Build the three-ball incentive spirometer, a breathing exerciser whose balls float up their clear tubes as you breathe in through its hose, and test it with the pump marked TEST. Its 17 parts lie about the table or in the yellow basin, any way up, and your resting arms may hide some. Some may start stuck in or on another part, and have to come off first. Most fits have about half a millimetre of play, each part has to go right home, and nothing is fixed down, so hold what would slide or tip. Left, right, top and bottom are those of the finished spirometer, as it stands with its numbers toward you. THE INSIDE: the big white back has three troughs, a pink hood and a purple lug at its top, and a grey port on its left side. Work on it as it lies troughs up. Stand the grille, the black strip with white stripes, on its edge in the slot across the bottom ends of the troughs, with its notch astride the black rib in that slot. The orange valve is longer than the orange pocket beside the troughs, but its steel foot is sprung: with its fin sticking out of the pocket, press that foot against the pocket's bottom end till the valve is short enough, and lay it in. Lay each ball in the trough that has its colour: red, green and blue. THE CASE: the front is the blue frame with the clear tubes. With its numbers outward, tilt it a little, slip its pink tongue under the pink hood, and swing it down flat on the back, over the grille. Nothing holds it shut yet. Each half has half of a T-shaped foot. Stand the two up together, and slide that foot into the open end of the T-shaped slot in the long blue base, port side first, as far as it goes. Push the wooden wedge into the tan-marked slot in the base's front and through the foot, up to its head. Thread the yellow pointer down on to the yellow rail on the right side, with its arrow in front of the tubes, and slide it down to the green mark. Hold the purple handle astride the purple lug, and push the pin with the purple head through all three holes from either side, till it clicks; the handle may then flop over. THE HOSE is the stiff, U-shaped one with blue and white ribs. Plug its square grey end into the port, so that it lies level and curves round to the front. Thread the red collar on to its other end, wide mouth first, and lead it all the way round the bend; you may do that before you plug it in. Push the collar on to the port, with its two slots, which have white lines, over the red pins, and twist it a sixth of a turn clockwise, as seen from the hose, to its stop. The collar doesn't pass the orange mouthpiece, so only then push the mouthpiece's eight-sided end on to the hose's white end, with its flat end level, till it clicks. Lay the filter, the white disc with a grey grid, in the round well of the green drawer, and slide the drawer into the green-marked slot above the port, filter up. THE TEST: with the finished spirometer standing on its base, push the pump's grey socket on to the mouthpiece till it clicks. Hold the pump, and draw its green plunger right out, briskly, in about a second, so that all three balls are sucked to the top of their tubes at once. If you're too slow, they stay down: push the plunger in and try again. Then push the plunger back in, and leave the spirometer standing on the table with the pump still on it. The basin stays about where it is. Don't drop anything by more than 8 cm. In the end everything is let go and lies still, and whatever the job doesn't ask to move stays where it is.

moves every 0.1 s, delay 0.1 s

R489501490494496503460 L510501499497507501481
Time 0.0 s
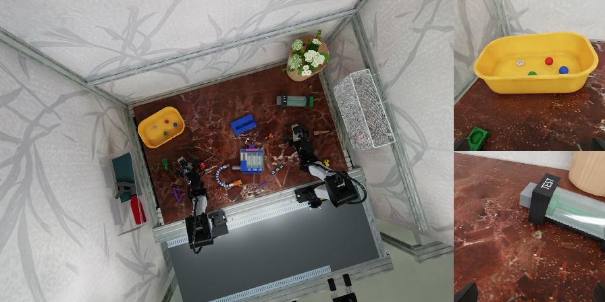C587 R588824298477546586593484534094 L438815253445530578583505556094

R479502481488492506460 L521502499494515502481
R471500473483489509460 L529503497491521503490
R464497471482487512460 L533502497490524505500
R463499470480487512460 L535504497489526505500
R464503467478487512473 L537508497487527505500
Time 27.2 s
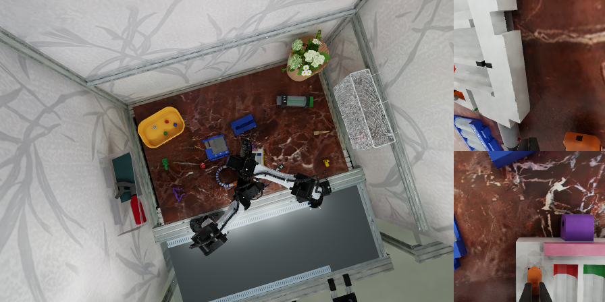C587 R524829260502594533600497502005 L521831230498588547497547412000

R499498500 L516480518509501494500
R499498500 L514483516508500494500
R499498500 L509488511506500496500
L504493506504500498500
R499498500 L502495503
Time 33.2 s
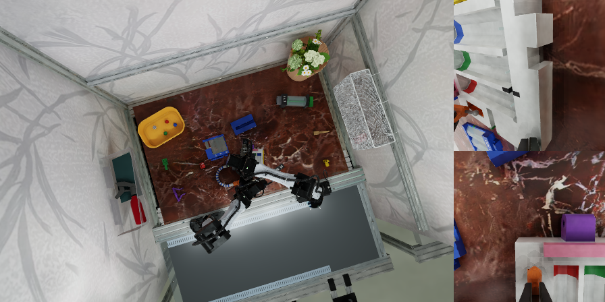C587 R524830260501595531600498502005 L525832235504583556500556417000

R499508499 L499502498
R498507497499500500500 L499502498
R498506495498500500500 L499502498
R499506493497500500500 L499502498
R499506492496500499500 L499502498
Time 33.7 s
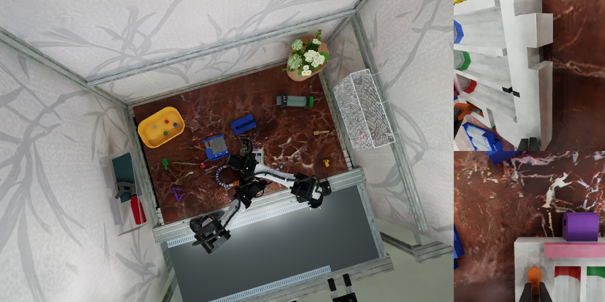C587 R524831259501595531600499502005 L525832235504583556500556417000

R499505491496499499500 L499502498
R499505491496499499500 L499502498
R499504490496499499500 L499502498
R499504489495499499500 L499502498
R499504490495499499500 L499502498
R499504491496500499500 L499502498
R499504492496500499500 L499502498
R499504492496499499500 L499502498
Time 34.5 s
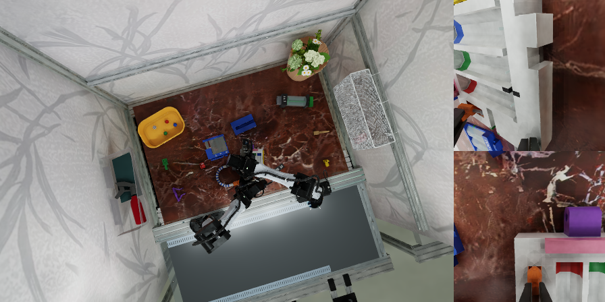C587 R524831258500596529600499501005 L525832235504583556500556417000

R499504492496499499500 L499502498
R499504492496499499500 L499502498
R499504492496499499500 L499502498
R499503493496499499500 L499502498
R499503494497499499500 L499502498
R499503496 L499502499
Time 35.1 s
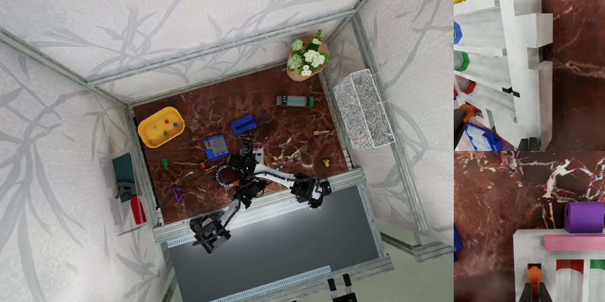C587 R524831257500596526600500501005 L525832235504583556500556417000

R499504497 L499502499
R499504498 L499502499
R499504498 L499502499
R499503498 L499502499
R500502498 L499502499
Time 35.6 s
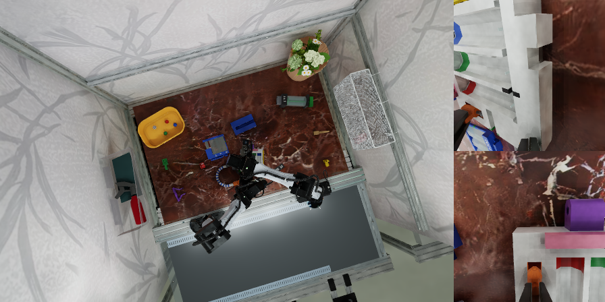C587 R524832257501597525600499501005 L525832235504583556500556417000

L499502498
L499502498
L499502498
R500501498 L499502498
R500502497499499499500 L499502498
R500502496 L499502498
R500502495498498499500 L499502498
R500502495 L499502498
R500501496 L499502498
R500501496 L499502498
R500501496 L499502498
R500501496 L499502498
R500501496 L499502498
R500501496 L499502498
R500501497 L499502498
R501501497 L499502498
R501501497 L499502498
R501501497 L499502498
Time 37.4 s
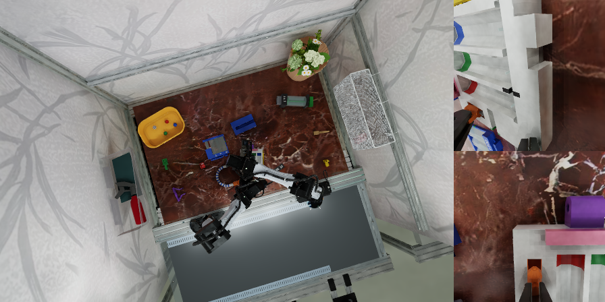C587 R523832256501597525600498502005 L525832235504583556500556417000

R501501497 L499502498
R501501497 L499502498
R501502499494500501500 L499502498
R501504500491500501500 L499502498
R501505500487500501500 L499502498
R501506501486500501500 L499502498
R501506501487500501500 L499502498
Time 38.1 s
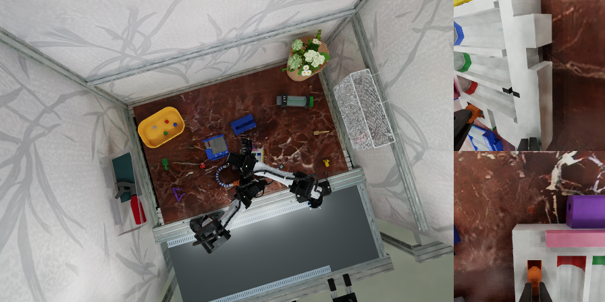C587 R523833256500598518600499503005 L525832235504583556500556417000

R501506502488501500500 L499502498
R501506502488501500500 L499502498
R501506503488501500500 L499502498
R501505503492501500500 L499502498
R501504502495500500500 L499502498
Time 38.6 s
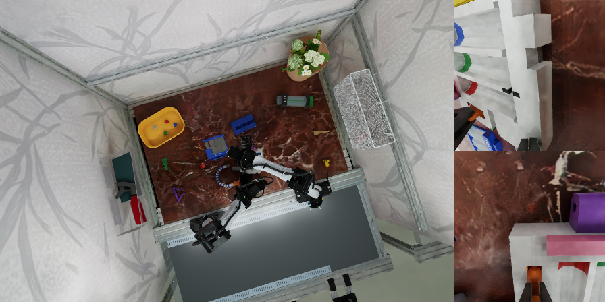C587 R523834257500600503600500503005 L525832235504583556500556417000

R501504502 L499502498
R502503502 L499502498
R502503502 L499502498
R502503502 L499502498
R502503502 L499502498
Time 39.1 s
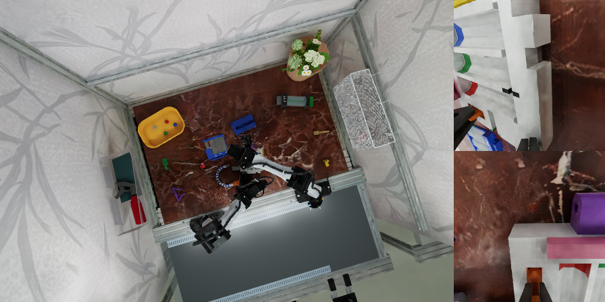C587 R523834257500600501600500504005 L525832235504583556500556417000

R502503502 L499502498
R501503502 L499502498
R501502502 L499502498
R501502502 L499502498
R501501502 L499502498
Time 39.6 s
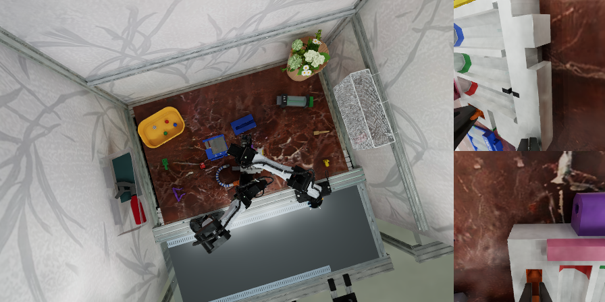C587 R523835257500600500600500503005 L525832235504583556500556417000

R501501502 L499502498
R501501502 L499502498
R501501502 L499502498
R501501502 L499502498
R501501502 L499502498
R501501502 L499502498
R501501501 L499502498
R501501501 L499502498
R501501502 L499502498
R500502502 L499502498
R499504503502499499500 L499502498
R498507502503499500500 L499502498
R498509501505499500500 L499502498
R498509501505499500500 L499502498
R499509501505499500500 L499502498
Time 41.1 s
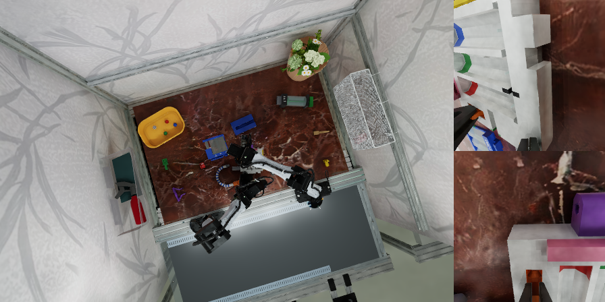C587 R523835257500600499600500503005 L525832235504583556500556417000

R499509501504499499500 L499502498
R499509501504499499500 L499502498
R499509501504499499500 L499502498
R499509501504499499500 L499502498
R499509501504499499500 L499502498
R499509501504499499500 L499502498
R499509501504499499500 L499502498
R499509501504499499500 L499502498
R499509501504499499500 L499502498
R499509501504499499500 L499502498
R499509501504499499500 L499502498
R500506502502500499500 L499496498
R501502502500501500500 L499491498
R500502503501500500514 L499477499
R499502503501500501508 L499464499
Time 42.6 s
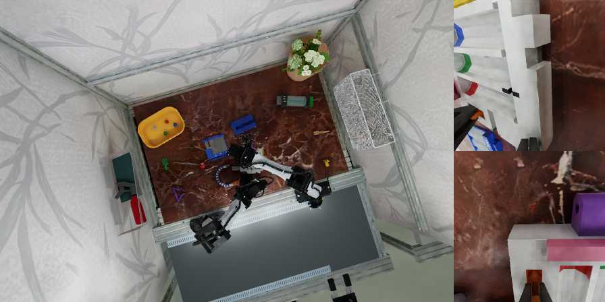C587 R523835256500600500600500503007 L525832235504583556500556417000

R500501504 L485459501
R503501505 L474455506504499498500
R502501505 L469456511507498497500
R502493504 L463463510507499498500
R503484504 L460470507506501500500
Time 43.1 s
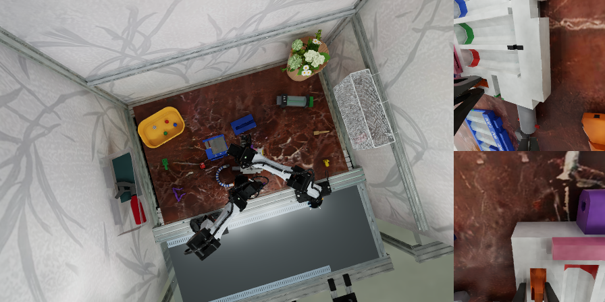C587 R522835256498600498600502503014 L517824232503587550500550413000

R503476503 L459472506506502500500
R517473501502508499534 L474474508507502500500
R526469502504514501534 L489477509508503500500
R536472501505521503519 L499481510508503500500
R541472502506524504500 L501482511508502500500
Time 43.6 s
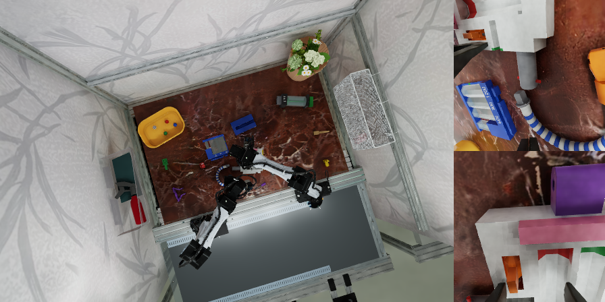C587 R529835252504600493600496498047 L505821230503588548500548412000

R528474508507521506500 L501480512509501499500
R524477512508522507500 L501480513509500499500
R525480512509524508500 L501480512509500499500
R523480511508521507500 L501484511508499499500
R524479512509522507500 L501487510506499499500
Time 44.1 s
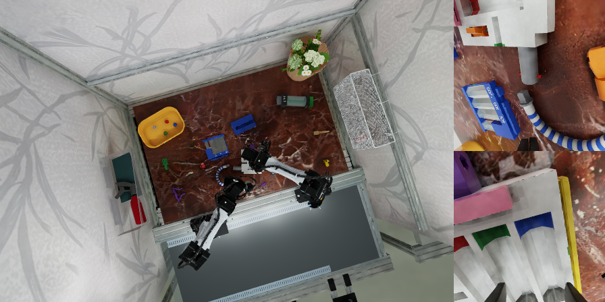C587 R546834247506599490596491475047 L505819231504586550498550414000

R525480513509523508500 L502491508504499499500
R523482511509520507500 L502494506
R526482511508521506500 L501497503
R526483511509523506500
R524485510508520505500
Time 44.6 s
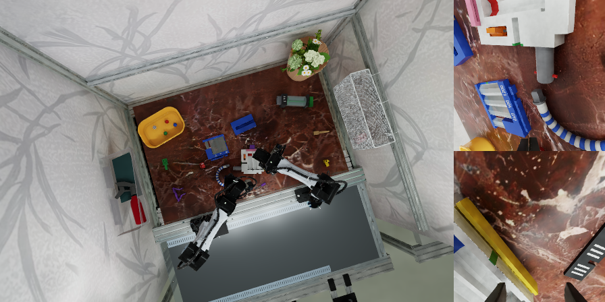C587 R559833245504599489588492453047 L505817233504584554499554416000

R526485510508521505500
R524486510509520505500
R526487509508520505500
R516486511509515505500
R512486513509513505500
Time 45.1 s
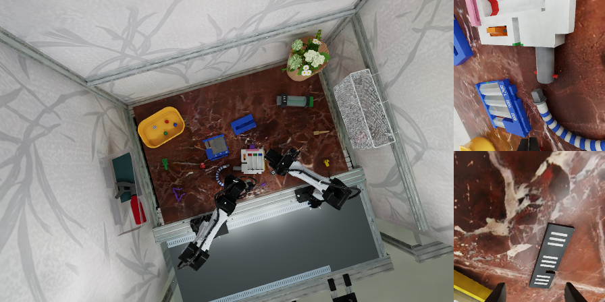C587 R572833243502599489575491434047 L505817233504584554499554416000

R510488513509511504500
R513489512508511503500
R511488512508510503500
R509488512508509503500
R509488512508508503500
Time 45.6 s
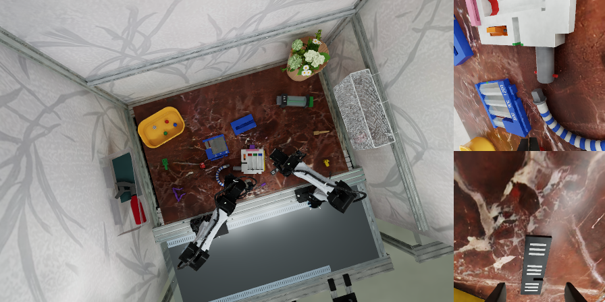C587 R577833242500599489567491427047 L505817233504584554499554416000

R509488512508508503500
R510489511508508503500
R508489511508507503500
R506489512508506503500
R502489513508504502500
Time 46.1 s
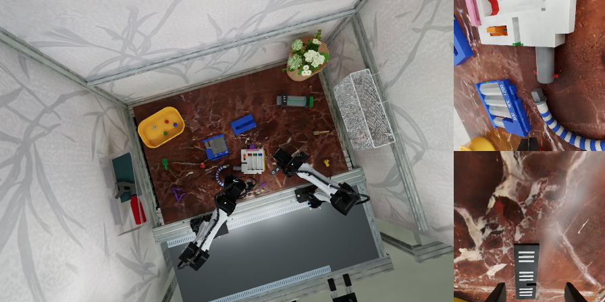C587 R581833242499599489563492422047 L505817233504584554499554416000

R501489513508503502500
R501489513508503502500
R501489513508503502500
R501490512508503502500
R501493510506502501500
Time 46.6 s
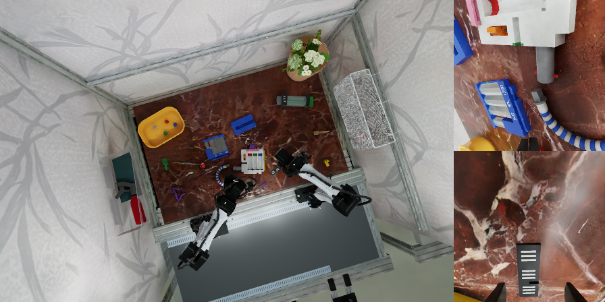C587 R581831243497600491561495421047 L505817233504584554499554416000

R500496507504501500500
R500499505
R499499503
R498499502
R498499502
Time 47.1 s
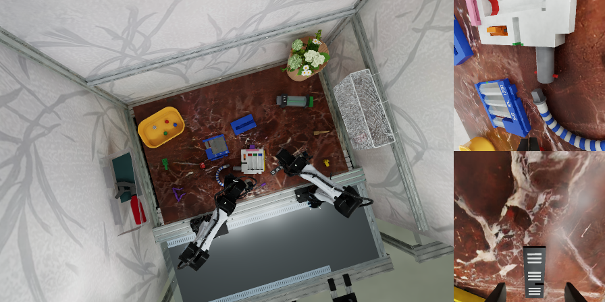C587 R582830245497600496560498420047 L505817233504584554499554416000

R498499501
R498499501
hold
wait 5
R500510499
R501517498500499499500
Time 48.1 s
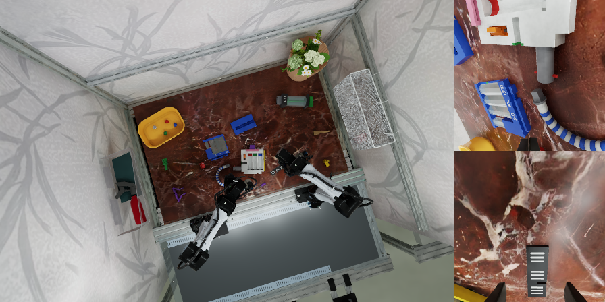C587 R581830245497600496560499420047 L505817233504584554499554416000

R502523497
R504525494499499497500
R504523495499499497500
R503519496
R504518496
